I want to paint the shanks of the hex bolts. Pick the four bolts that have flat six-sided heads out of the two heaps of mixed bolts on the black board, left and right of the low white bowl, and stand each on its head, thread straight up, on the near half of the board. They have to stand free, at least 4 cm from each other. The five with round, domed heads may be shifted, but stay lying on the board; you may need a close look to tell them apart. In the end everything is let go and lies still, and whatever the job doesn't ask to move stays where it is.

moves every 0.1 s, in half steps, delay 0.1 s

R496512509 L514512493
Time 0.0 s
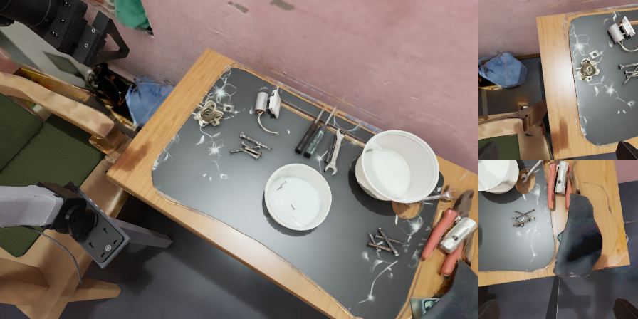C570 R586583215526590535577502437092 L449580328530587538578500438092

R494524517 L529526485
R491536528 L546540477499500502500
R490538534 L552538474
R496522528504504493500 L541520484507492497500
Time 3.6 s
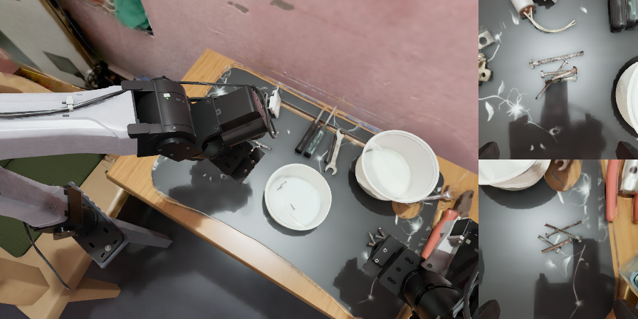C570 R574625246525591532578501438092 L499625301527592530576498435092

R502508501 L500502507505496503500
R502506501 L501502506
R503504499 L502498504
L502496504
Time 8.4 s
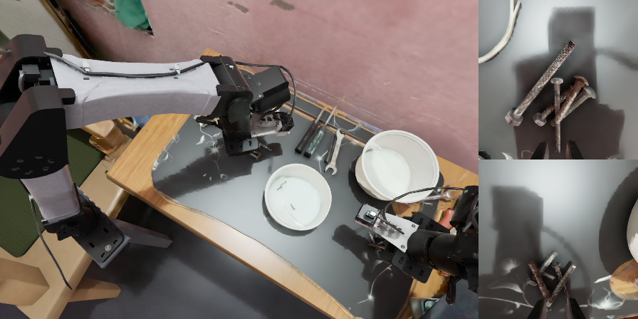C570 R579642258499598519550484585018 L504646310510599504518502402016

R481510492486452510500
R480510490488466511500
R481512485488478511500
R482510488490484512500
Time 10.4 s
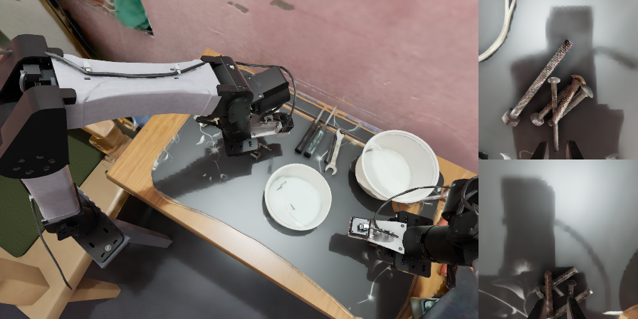C570 R576647257489599508526495596018 L503646310510599503517501401016

R497502501 L494506501499498504500
R494504501 L490512501497498508500
R493508500500502500500 L487516501497498512500
R493508500 L488512500496498509500
R491510499497502501500 L487510498498498511500
R487512498 L485510497498498511500
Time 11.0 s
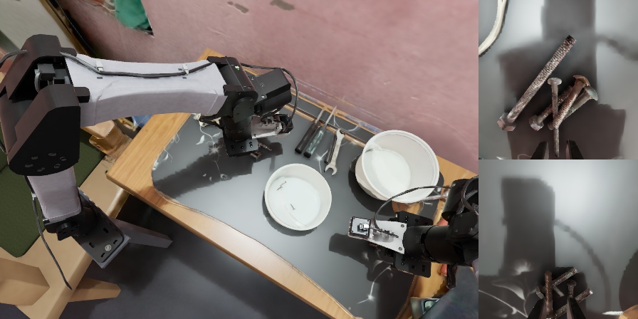C570 R576647257489599508526495596018 L503648310506600501518500402016

R485514497 L484512499497498512500
R485512497 L486510500498498511500
R488512497 L487506501500498507500
R491512496 L490500501
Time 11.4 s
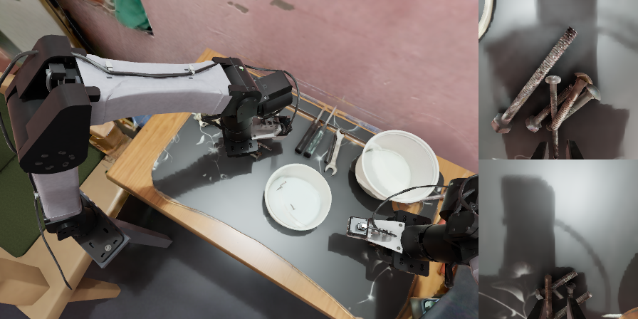C570 R576647257489599508525495597018 L502650310502600499518499402016

R492512495 L491500499
R492512495 L493500500
R492512497 L493500500
R497506501 L493500500
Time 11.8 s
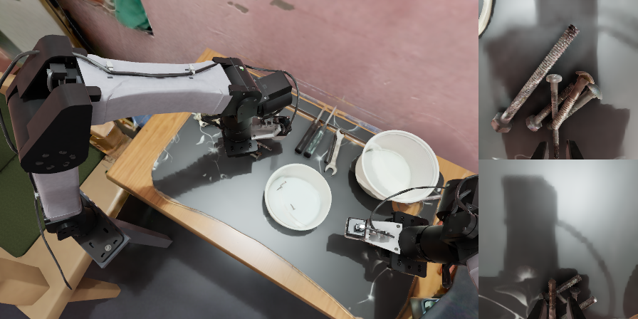C570 R574648256488599506526497597018 L501650310501600500518499402016

L494500498
L496500499
L497500498
hold
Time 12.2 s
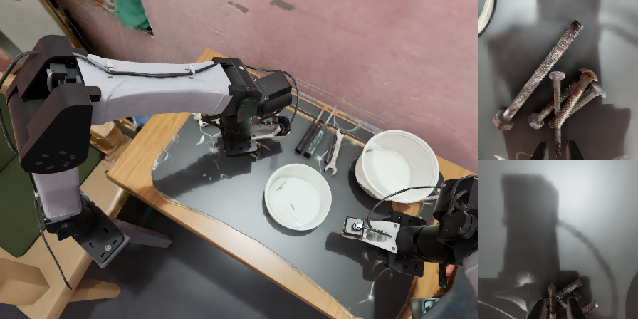C570 R574648257489599507527497596018 L501650310501600500518500402016

hold
hold
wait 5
R501502498 L495502497
R501504496497500501500 L494504498499500502500
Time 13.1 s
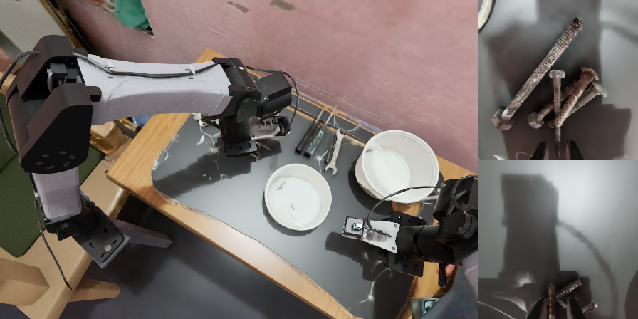C570 R574649257489599507527497596018 L500650310500600500519500402016

R501510496 L495508497499500502500
R501514496496500502500 L500508500499500502500
R501514496 L500508500
R501518496493500503500 L500510500
R500524493492500505500 L498516499498500503500
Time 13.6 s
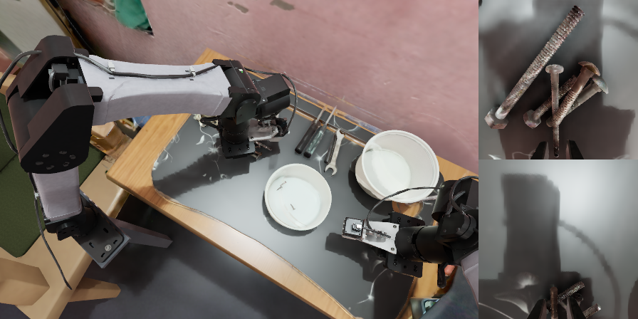C570 R574649256488599506527497596018 L499651310499600499519500402016

R500524493492500505500 L498516499
R501516496495500504500 L498520499497500505500
R501510498 L497526498496500507500
R501506498 L497526498496500507500
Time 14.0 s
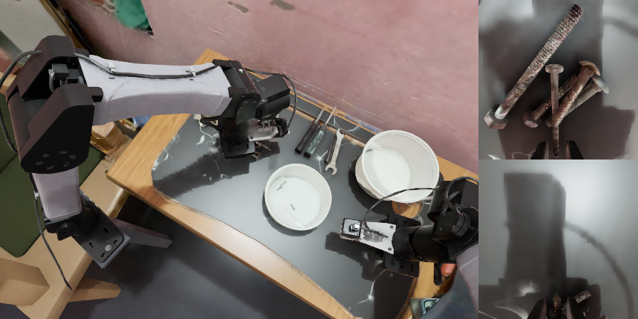C570 R574651256487599504527500596018 L499652310498600499519499402016

R501508498 L498522499497500505500
R501506498 L500514500
R501506498 L500512500
R501506498 L500512500
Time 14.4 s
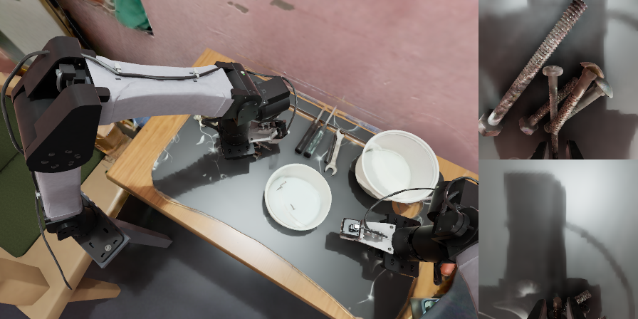C570 R574652255487599503527500596018 L499653309497600499519499402016

L500512500
L500512500
L502506501
L502504501
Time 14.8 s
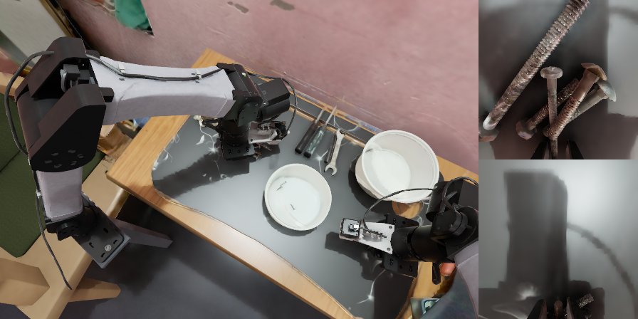C570 R574652255486599503527501596018 L499654309496600498519499402016

L502504501
R500498500500500500494 L502504501499500502494
R500498500500500500494 L502504501499500502494
R500498500500500500491 L502504501500500500492
R500498500500500500492 L500504500500500500493
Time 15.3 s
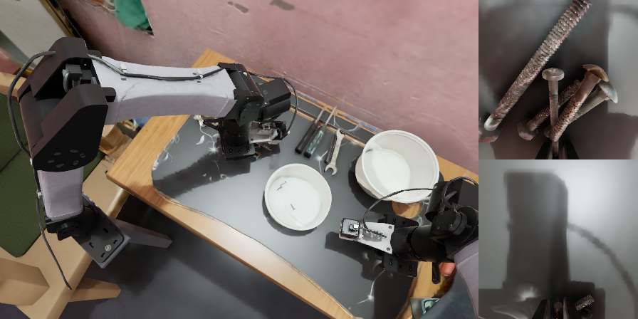C570 R574653255486599503527501596008 L499654309495600497519498402006

R502496501500500500495 L502504501500500500495
R502496501500500500495 L501504503
R500496500500500500495 L501504503
R498498499500500500495 L501504503
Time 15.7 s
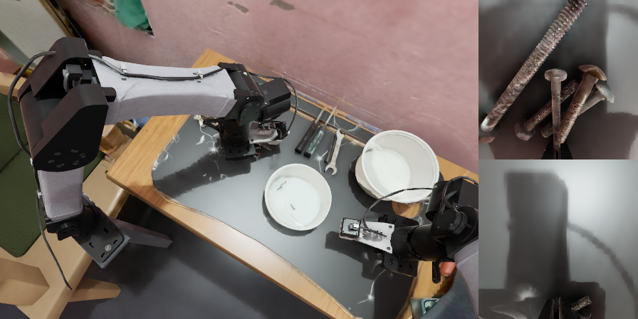C570 R574653256486599503527501596006 L499654309496600497519498402004

R498478499500500500504 L501478503501500498504
R500456500 L501454503
R498434492498500492500 L496422499501508498500
R495420482498500484500 L491392496502516494500
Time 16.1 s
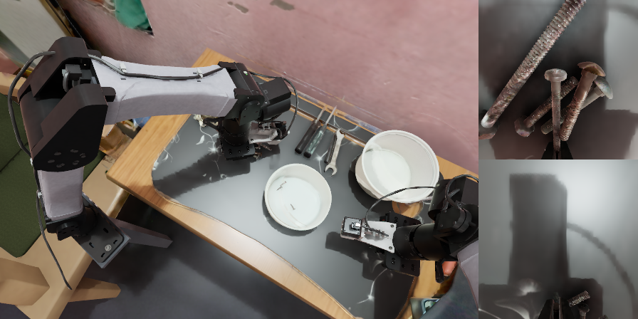C570 R574650256486599502527502596006 L499652309495600497519498402004

R487440454494500472500 L464408479504530491500
R481458438493500460500 L437426464504542486500
R483478441494502465500 L442446467503536488500
R497506460497504472500 L461480475503532485500
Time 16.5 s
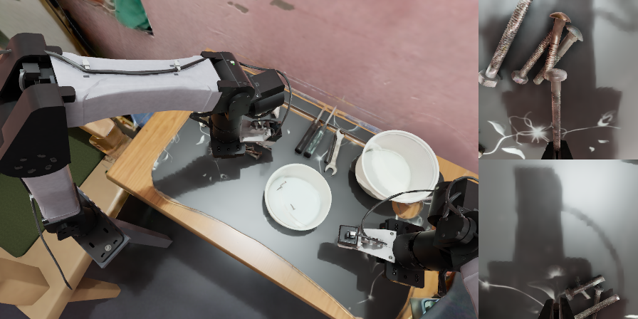C570 R569644247495600496525505597006 L490644305494600496506497400004

R514522483502506475500 L482504484504526483500
R513528484504504476500 L480516482504524486500
R512512493507502478500 L498498492506518483500
R513502506510502480500 L519490500507512478500
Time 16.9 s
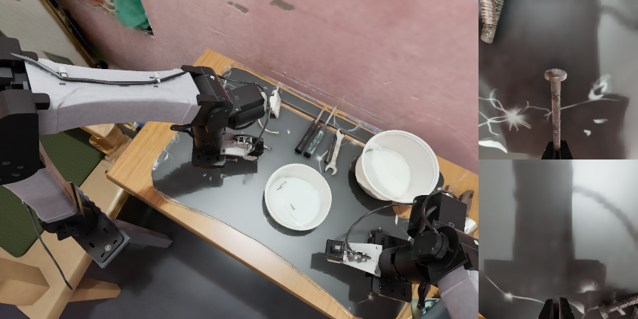C570 R568650243499600492526508596006 L483649302491600495497495400004

R516498513513502484500 L524490504507510478500
R513500509511502486500 L522494503508508481500
R511502505509502487500 L519496500506508483500
R509502504508502488500 L518492502505506484500
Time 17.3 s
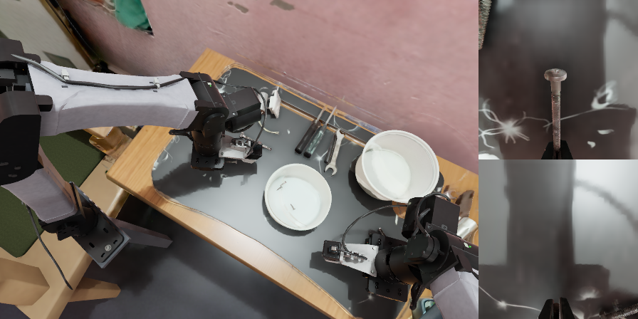C570 R569652244501600494526506596006 L484652302494600497496496400004

R511502505508502488500 L516494501505506484500
R509506504508502488500 L516496501504506486500
R509508501505502489500 L514500500504506486500
R509508501505502489500 L514498500503506488500
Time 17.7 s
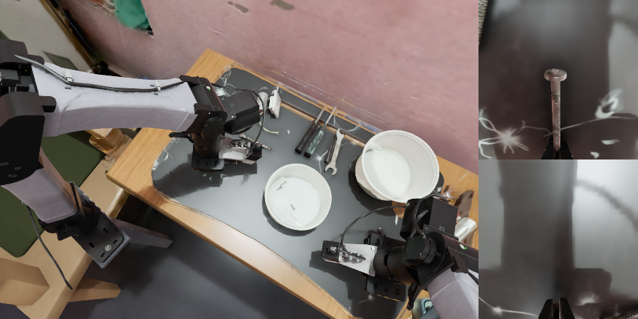C570 R569653244502600495526504596006 L484653302495600497496497400004

R511504502505502489500 L513496499503506488500
R509502501505502489500 L511496498502506489500
R507500500504502491500 L511496498502506489500
R508500498502502489500 L511496498502506489500
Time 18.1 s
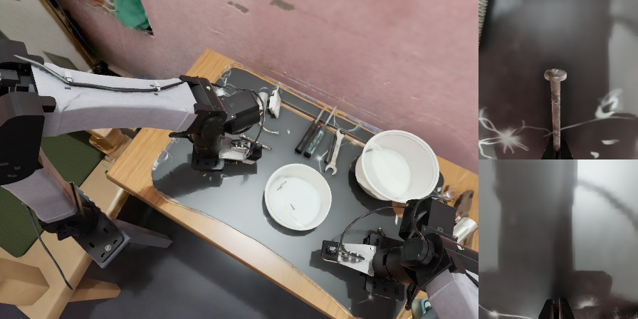C570 R569653244502600496526503596006 L484653302496600497496497400004

R508500498502502489500 L511496498502506489500
R507498500504502491500 L512496496502506489500
R506496502504500493500 L512496496502506489500
R506496502 L512496496502506489500
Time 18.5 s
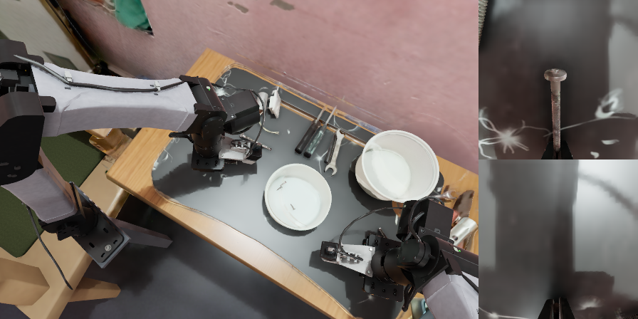C570 R569654244505600497527502596006 L484653302496600497496497400004

R506496502 L511496498502506489500
R503496502 L513496499502506489500
R502496501 L511496498502506489500
L512496496502506489500
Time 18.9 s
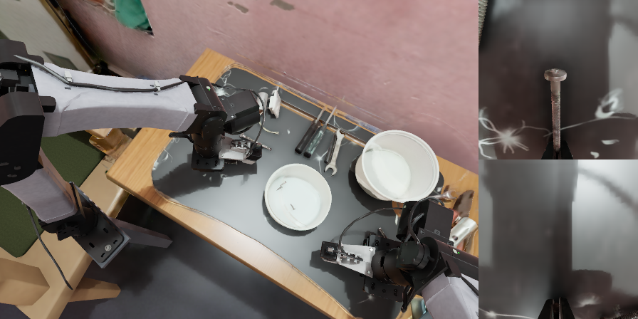C570 R570654244507600497527501596006 L484653302496600497496497400004

L512496496502506489500
L511496498502506489500
L511496498502506489500
L511496498502506489500
L512496496502506489500
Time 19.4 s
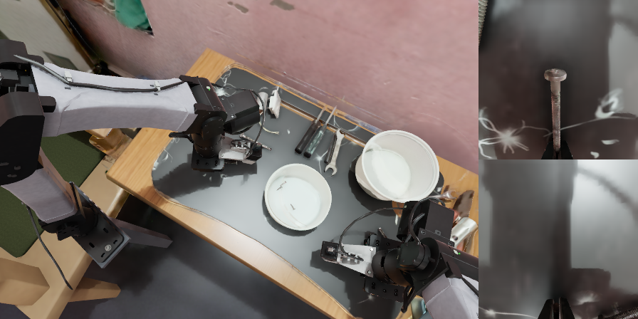C570 R570654244507600497527500596006 L484653302496600497496497400004

L512496496502506489500
L511496498502506489500
R498500499499500502515 L511496498502506489515
R498500499499500502515 L511496498502506489515
R498500499499500502511 L513496494502506489511
L512496493499506490500
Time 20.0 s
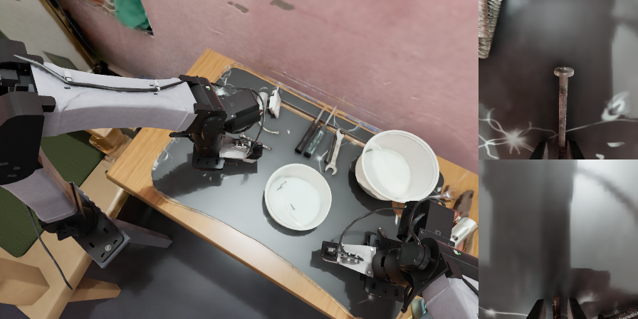C570 R570654244507600497527500596020 L485653303496600499496499400018

L510496492499506490500
L510496492499506490500
R502484501500504500500 L511480490499506490500
R503466502499508497500 L510464492499506490500
R515460514504520491500 L519440496499508490500
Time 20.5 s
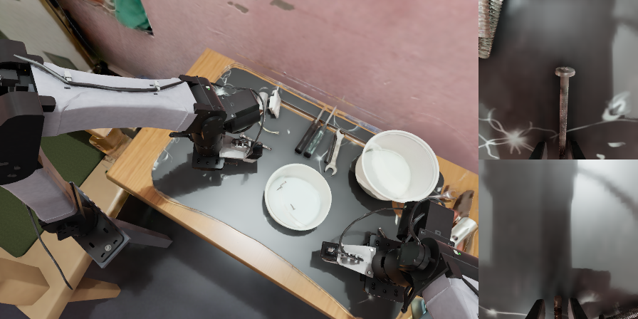C570 R570653244507600497527501596021 L485653303496600499496499400018

R530456527510532485500 L527416499502510489500
R537464531512538482500 L554416512504514491500
R540472531510540480500 L571432520505516492500
R537478527506536483500 L562456514504518498500
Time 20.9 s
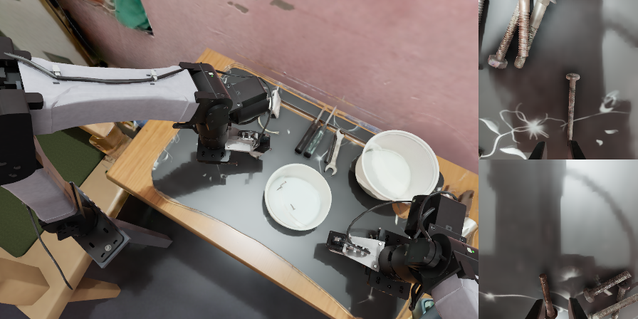C570 R573648247512599500541495591021 L493644307501600502493502400018

R539480528506536483500 L558478514503518502500
R539486528506536483500 L558478517504520505500
R536494521504534483500 L562472521506518502500
R538500522503536485500 L566468524507518500500
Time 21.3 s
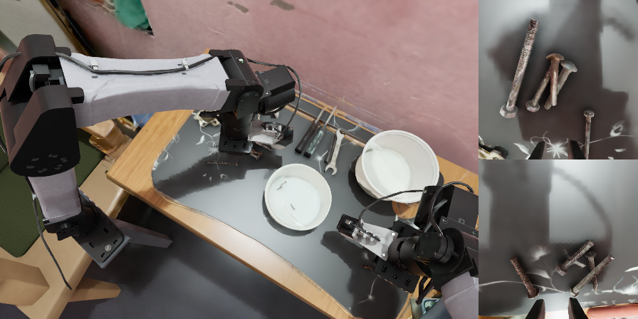C570 R578643251519598503554487583021 L504644311500600502487502401018

R539504525503536485500 L556470520508518503500
R537506524503534485500 L551472517507518504500
R528508516500524488500 L529476507505516503500
R528512516499526487500 L519482503504514505500
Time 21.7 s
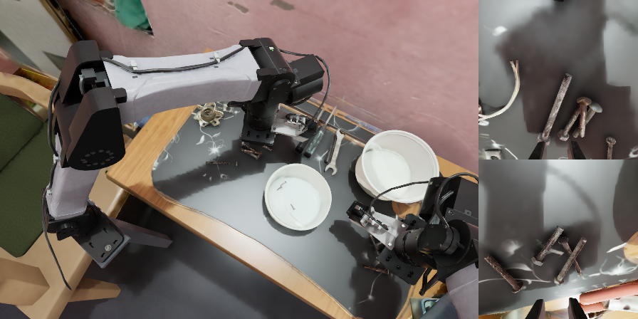C570 R582642254525597503564482575021 L514642315500600505482505402018

R530516520499526487500 L516484501503514507500
R531518522499528487500 L526486505504514505500
R526518519498524489500 L522488503502512504500
R520522513495518492500 L509490497502510504500
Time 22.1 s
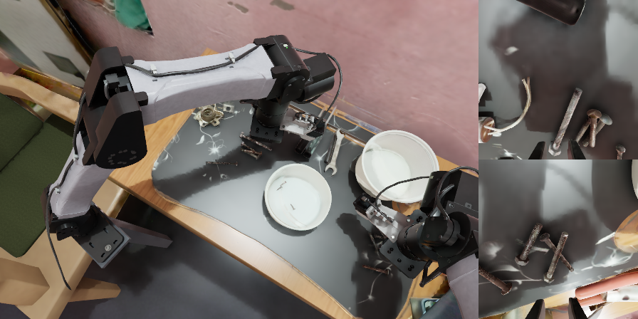C570 R585642255529596500571479567021 L518643317498600505479505402018

R513526509494512494500 L502492494502508504500
R508532505493508496500 L498496492502508504500
R508534505492506497500 L500498493501508503500
R508536505492506497500 L500500493499508504500
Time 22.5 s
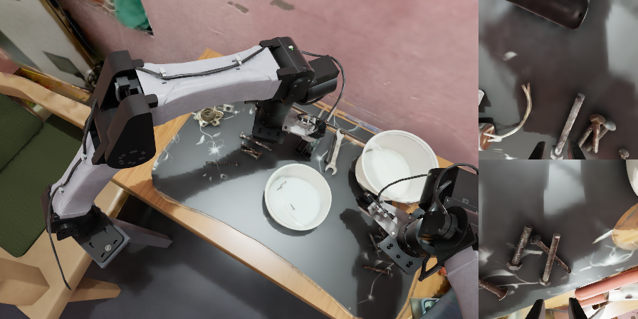C570 R585644255529596498574479564021 L517645317495600505478504402018

R507530507493504496500 L500496493501508503500
R507524507493504496500 L503488492502508501500
R509518508496504495500 L504482493503508499500
R508518510496504495500 L504480493503508499500
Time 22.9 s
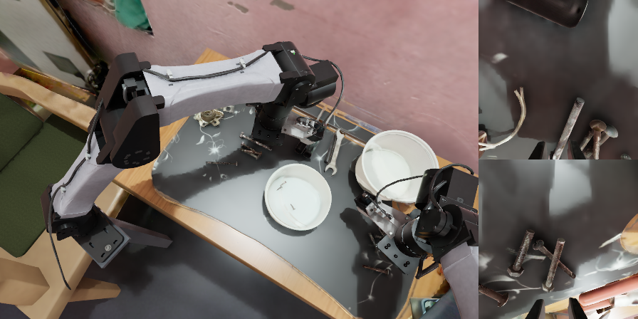C570 R585645255528596496574480564021 L517647317493600504478502402018

R508516510496502495500 L506480494504508498500
R508516510496502495500 L506480494502508497500
R506514506 L503482495502506497500
R504508505 L503484499
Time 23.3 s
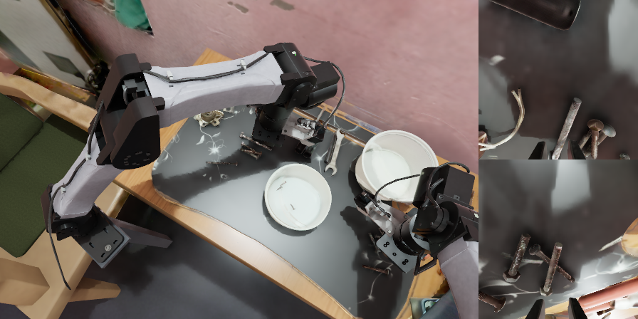C570 R586647255529595494575481564021 L517647316493600505475503403018

R504502505 L502484501
R503498507 L502484501
R501500506 L502484501
R501500506 L502484501
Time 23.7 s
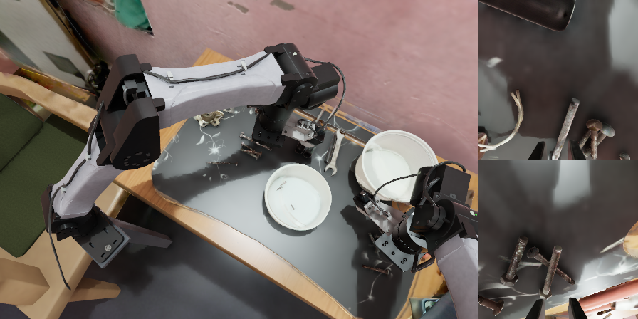C570 R586647256530595494575480564021 L517647316493600505475503403018

L502484501
L502486501
L502488501
L500494500
